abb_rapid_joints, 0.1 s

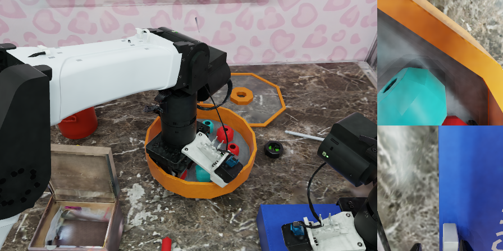R joints 30 64 41 -68 0 -57, 132 -232 72, -1 -1 -100, 100 -6 -1, 33. L joints -43 128 111 -73 0 86, 316 12 66, -2 0 -100, -79 62 2, 37. Camera -56 19 543, 71 -4 -70, -6 -100 0
T_ROB_R: MoveAbsJ [29.5,64.0,40.9,-67.6,0.5,-57.5], vmax, fine, tool0;
T_ROB_R: g_MoveTo 32.7;
T_ROB_L: MoveAbsJ [-42.6,128.4,110.6,-73.3,0.5,85.8], vmax, fine, tool0;
T_ROB_L: g_MoveTo 36.7;

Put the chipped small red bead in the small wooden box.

T_ROB_R: MoveAbsJ [29.1,64.9,40.1,-65.1,0.5,-58.1], vmax, fine, tool0;
T_ROB_R: g_MoveTo 32.3;
T_ROB_L: MoveAbsJ [-42.4,127.5,109.7,-72.5,-0.1,85.9], vmax, fine, tool0;
